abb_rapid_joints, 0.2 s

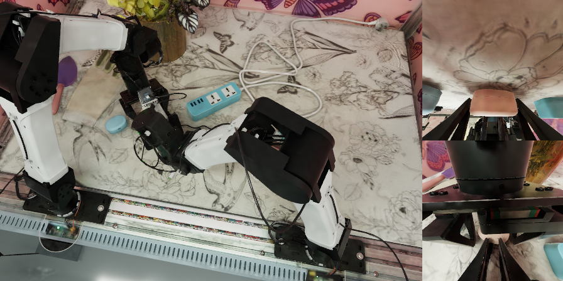R joints 70 120 62 22 27 18, 250 150 35, 67 52 -53, 61 -79 -1, 19. L joints -18 114 74 -65 21 -55, 262 159 21, -33 -27 -90, 64 -77 0, 73. Camera -102 -69 700, 43 7 -90, 17 -98 0
T_ROB_R: MoveAbsJ [69.5,120.0,61.9,22.2,26.9,18.0], vmax, fine, tool0;
T_ROB_R: g_MoveTo 18.9;
T_ROB_L: MoveAbsJ [-17.8,114.2,73.7,-64.9,20.6,-54.6], vmax, fine, tool0;
T_ROB_L: g_MoveTo 73.4;

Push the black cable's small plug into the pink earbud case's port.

T_ROB_R: MoveAbsJ [70.0,116.2,60.9,17.9,27.0,17.9], vmax, fine, tool0;
T_ROB_R: g_MoveTo 19.5;
T_ROB_L: MoveAbsJ [-16.6,113.1,77.4,-68.9,19.3,-53.7], vmax, fine, tool0;
T_ROB_L: g_MoveTo 73.8;
